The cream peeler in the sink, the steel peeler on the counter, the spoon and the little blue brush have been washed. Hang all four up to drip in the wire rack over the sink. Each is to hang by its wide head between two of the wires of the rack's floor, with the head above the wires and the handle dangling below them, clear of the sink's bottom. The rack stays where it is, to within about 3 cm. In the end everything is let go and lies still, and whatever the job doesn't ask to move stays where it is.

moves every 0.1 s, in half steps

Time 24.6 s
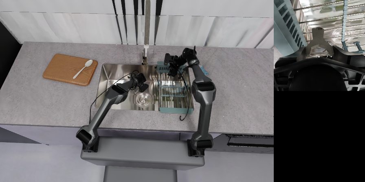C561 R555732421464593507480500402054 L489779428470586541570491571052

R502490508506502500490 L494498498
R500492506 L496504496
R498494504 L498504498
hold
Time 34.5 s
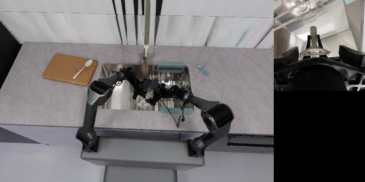C561 R520728372441576527452493413084 L515745379548584476547499588019

R491496522510502500500
R493492520508502500500
R495490518508502500500
R497488516508502502500
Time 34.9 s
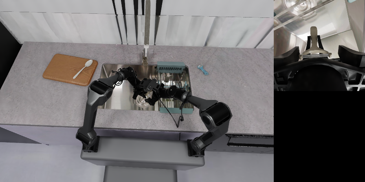C561 R519729373441576527452494413081 L515745379548584476547499588019

R499488516508502502500
R499486514508500500500
R501488512506500500500
R501488512506502500500
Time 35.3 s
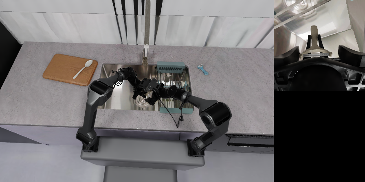C561 R519729373441576528451494413081 L515745379548584476547499588019

R501490512
R500492510504500500460
R500492506504500500460
R500496502502500500460
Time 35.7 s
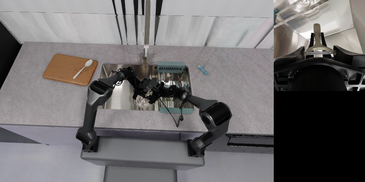C561 R519728375441575530450496413059 L515745379548584475547499588019

R500498498500498500460
R500498498500498500460
R498498498500498500460
L500500500500498500525
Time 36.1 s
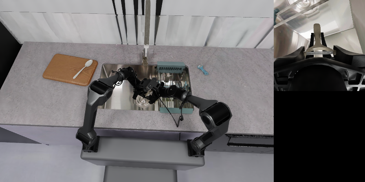C561 R519728375442575530451496413059 L515745379548584475547499588020

L500500500500498500525
L498500500500498500520
hold
hold
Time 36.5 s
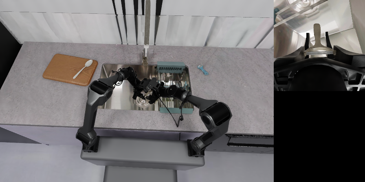C561 R519728375441575530451496413059 L515745379548584475547499588042

hold
hold
L486480507
L475456513
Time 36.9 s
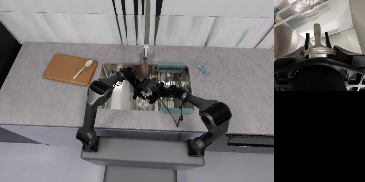C561 R519728375441575530451496413059 L515744379548584476546499589042

R510482506496510502490 L453438522504492502500
R519464513490518506490 L437428529510486502500
R529448523486526509490 L431452529516476505500
R538444530486532507490 L433482521518468507500
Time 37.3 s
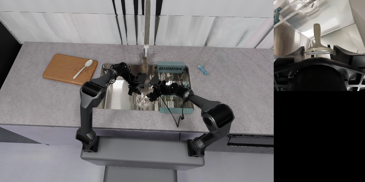C561 R521722376442575531445491417059 L506734383550585485537494593042

R544440538486534505490 L429510523520460509500
R546436546486538505490 L427518530522456509500
R534454538492528504490 L445516529516468505500
R532458540494526502490 L440504535512472505500
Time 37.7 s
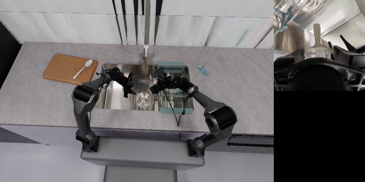C561 R526713382445577534433484428059 L496735385548587503519487597042

R532458544496526502490 L430496539508470504500
R532454548496528502490 L426494540506470504500
R534458550496528500490 L422488544502472502500
R536464550496526500490 L420482546498474502500
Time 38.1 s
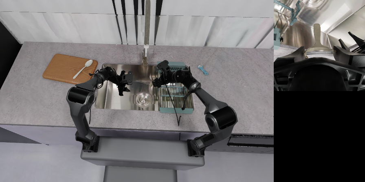C561 R530706387450578538425482437059 L486733390548587511503486599042

R539470552494528498490 L416476544496476502500
R530480543496522500490 L440480533498484502500
R530484541496522498490 L438478533496486502500
R532486542498522498490 L432476535494486502500
